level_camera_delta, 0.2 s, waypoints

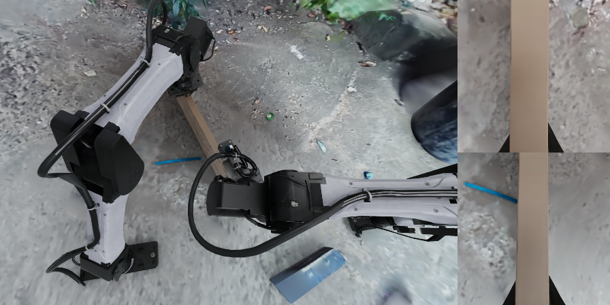R 43 497 109, -27 85 44, 88 3 48, 21. L -113 502 397, -23 90 37, 88 2 48, 21. Camera 632, 7 93 35, 100 -8 0

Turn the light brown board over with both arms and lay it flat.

R508460504507497499479 L501444504516495493479
